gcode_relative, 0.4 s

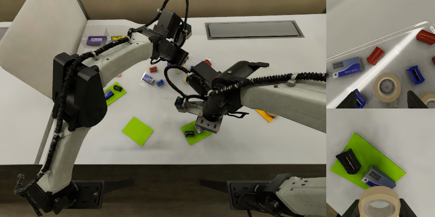R 224 -141 62, 0 0 -100, 92 -39 0, 46. L 524 -62 65, 47 -43 -77, -67 -74 1, 63. Camera 59 -7 541, 42 2 -91, 0 -100 -3

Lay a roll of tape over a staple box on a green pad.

T1 G91 G1 X0.0 Y0.0 Z0.0 A0.0 B0.0 C0.0 S34.7
T2 G91 G1 X0.2 Y0.1 Z1.2 A-0.2 B0.0 C-0.1 S63.7
